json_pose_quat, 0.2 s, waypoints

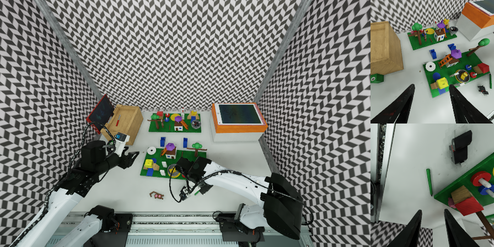R 154 -131 82, 13 -16 -98, 81 59 1, 40. L 267 208 213, 71 -37 -59, -43 -90 5, 62. Camera -47 -54 795, 64 1 -77, 0 -100 -1
{"right": {"position": [0.154, -0.131, 0.082], "rotation": [0.095, 0.450, 0.887, -0.040], "gripper": 0.040}, "left": {"position": [0.267, 0.208, 0.213], "rotation": [0.121, 0.872, -0.189, 0.435], "gripper": 0.062}}

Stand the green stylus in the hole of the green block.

{"right": {"position": [0.151, -0.135, 0.071], "rotation": [0.108, 0.428, 0.896, -0.051], "gripper": 0.041}}
